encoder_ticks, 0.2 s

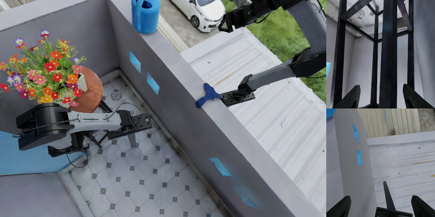R joints 34 75 96 -86 11 20, 233 -187 301, 45 8 -89, 19 -98 1, 89. L joints 93 134 41 0 47 -89, 113 555 -129, 74 0 -68, -3 100 -3, 64. Camera -194 317 777, 28 -23 -93, -31 -94 14
2437,2907,3146,1069,2170,2280,89,3101,3577,2515,2051,2588,1039,64

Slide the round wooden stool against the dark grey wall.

2437,2907,3146,1069,2170,2280,90,3177,3508,2530,1913,2581,1168,65
